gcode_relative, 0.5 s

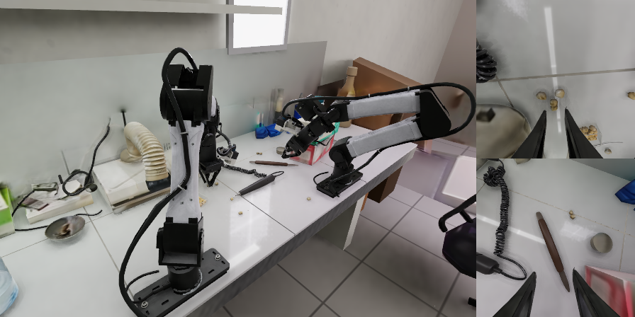R 196 -250 67, 59 18 -78, 36 -93 6, 49. L 276 55 24, -1 0 -100, -100 8 1, 24. Camera -350 476 519, 66 -58 -48, -65 -76 2

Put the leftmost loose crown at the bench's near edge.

T1 G91 G1 X0.0 Y0.0 Z0.0 A0.0 B0.0 C0.0 S48.4
T2 G91 G1 X0.0 Y0.4 Z-7.6 A0.7 B0.7 C0.1 S23.7
